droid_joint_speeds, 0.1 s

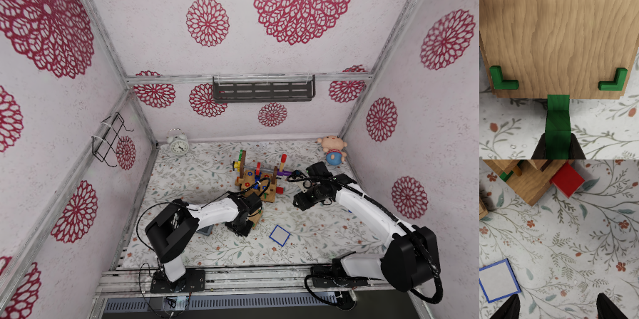R joints 18 76 57 -53 -8 -10, 263 -196 135, 27 22 -94, 50 -87 -6, 61. L joints -53 100 59 -46 1 -22, 182 64 33, 2 -5 -100, -51 -86 3, 16. Camera -133 65 891, 64 -1 -77, -3 -100 -1

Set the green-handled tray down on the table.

[0.00, 0.00, -0.01, 0.00, 0.00, 0.00, 0.39, 0.00, -0.01, -0.03, 0.02, -0.01, -0.01, 1.00]
